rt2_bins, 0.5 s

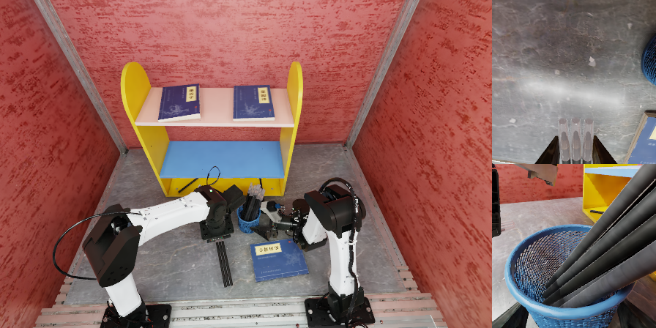R 302 -69 53, 27 95 -18, 96 -28 -2, 79. L 223 64 85, 5 2 -100, 23 -97 -1, 29. Camera -125 -22 855, 66 -2 -75, -3 -100 0

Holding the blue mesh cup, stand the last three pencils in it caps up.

0 128 128 128 128 128 128 51 141 101 179 127 73 89 188
